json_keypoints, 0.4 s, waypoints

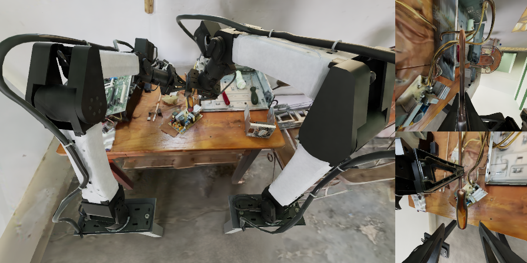R 346 -8 178, 28 38 -88, 7 -93 -37, 58. L 444 25 142, 22 -84 -50, 7 -49 87, 8. Camera -81 5 560, 58 -4 -81, -4 -100 2
{"right": {"points": [311.8, -52.8, 283.7, 343.3, 28.4, 192.4, 348.5, -43.6, 163.4]}, "left": {"points": [417.4, 125.4, 201.8, 445.4, 18.0, 154.2, 443.4, 31.6, 130.3]}}

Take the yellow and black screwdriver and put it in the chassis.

{"right": {"points": [322.4, -38.2, 245.8, 353.0, 42.8, 153.8, 357.8, -30.6, 124.7]}, "left": {"points": [418.1, 126.4, 200.8, 446.2, 21.2, 149.5, 444.7, 31.1, 132.2]}}
